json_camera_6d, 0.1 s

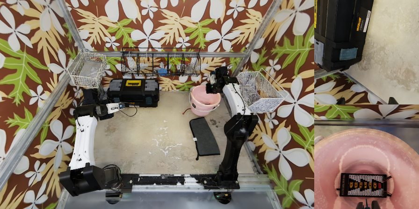R 373 -99 918, 1 9 100, 100 -1 -1, 6. L -269 27 755, 12 -2 99, 21 98 0, 45. Camera 882, 0 -63 -78
{"right": {"position": [0.373, -0.099, 0.918], "rotation": [-0.012, -0.995, 0.095, 1.000, -0.013, -0.007], "gripper": 0.006}, "left": {"position": [-0.269, 0.027, 0.755], "rotation": [0.970, -0.209, -0.123, 0.210, 0.978, -0.004], "gripper": 0.045}}

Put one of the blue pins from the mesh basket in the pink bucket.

{"right": {"position": [0.366, -0.097, 0.944], "rotation": [0.003, -0.996, 0.087, 1.000, 0.003, 0.003], "gripper": 0.000}, "left": {"position": [-0.270, 0.026, 0.755], "rotation": [0.970, -0.209, -0.122, 0.210, 0.978, -0.003], "gripper": 0.045}}
